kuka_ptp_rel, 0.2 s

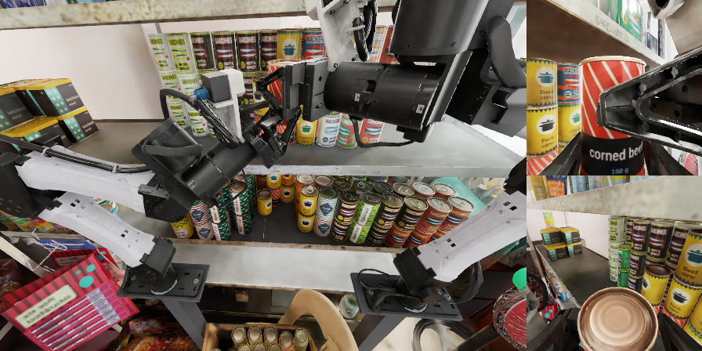R joints 97 64 84 -23 50 2, 91 2 498, 68 74 -3, 74 -68 1, 84. L joints -90 57 40 50 -33 20, 92 2 455, 55 -70 46, -78 -62 -1, 52. Camera -245 5 570, 79 8 -60, 8 -100 -4

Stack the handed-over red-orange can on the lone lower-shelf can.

R: GRIP(83.6)
L: PTP_REL {A1 -0.15, A2 0.14, A3 0.05, A4 0.13, A5 -0.11, A6 0.10}
L: GRIP(39.7)
